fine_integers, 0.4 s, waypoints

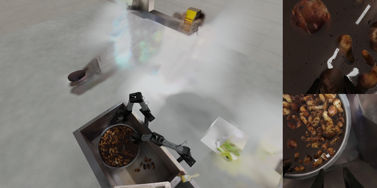R 272 -440 -72, 40 -9 -91, -22 -98 0, 34. L 266 -209 -272, 16 -36 -92, -71 -69 15, 35. Camera 532 257 1447, -37 -47 -80, -78 62 0
27242,-44003,-7158,30081,-3310,6435,3351,26573,-20925,-27243,26270,-10616,4142,3499

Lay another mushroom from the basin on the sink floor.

27357,-44057,-7114,30095,-3235,6430,3410,27340,-19412,-21413,26079,-10564,4293,3296
